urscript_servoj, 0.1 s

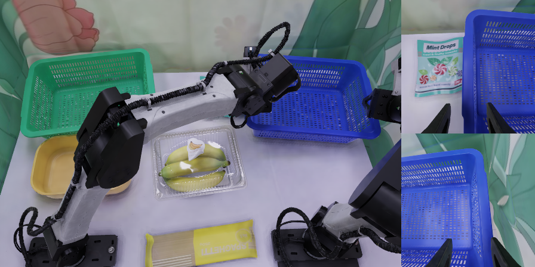R joints -43 79 53 -31 -27 -24, 303 -453 147, 67 0 -74, -13 -98 -13, 45. L joints -60 126 110 -44 -29 -48, 342 -144 137, 63 -14 -76, -10 -99 9, 44. Camera -128 -9 768, 50 -2 -87, -3 -100 0
servoj([-0.7476, 1.3798, 0.9313, -0.5386, -0.4781, -0.4137]) # right
rq_move(132) # right
servoj([-1.0426, 2.2028, 1.9196, -0.7653, -0.4984, -0.8311]) # left
rq_move(136) # left

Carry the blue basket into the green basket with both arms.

servoj([-0.7600, 1.3980, 0.9337, -0.5087, -0.4601, -0.4340]) # right
rq_move(133) # right
servoj([-1.0460, 2.2134, 1.9371, -0.7566, -0.5327, -0.8148]) # left
rq_move(133) # left
